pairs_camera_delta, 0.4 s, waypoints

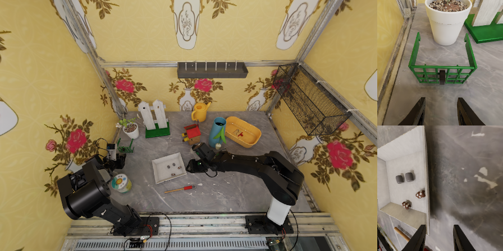R 10 247 792, -58 43 69, 81 16 57, 33. L -405 179 838, 6 -32 95, 100 3 -5, 39. Camera 802, -1 -64 -77

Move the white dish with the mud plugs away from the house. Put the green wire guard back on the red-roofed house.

R: position x=-3 y=-10 z=-8 rotation rx=+1.6 ry=-1.2 rz=+1.0 grip=+1 | L: rotation rx=+0.0 ry=+0.0 rz=+0.0 grip=+1
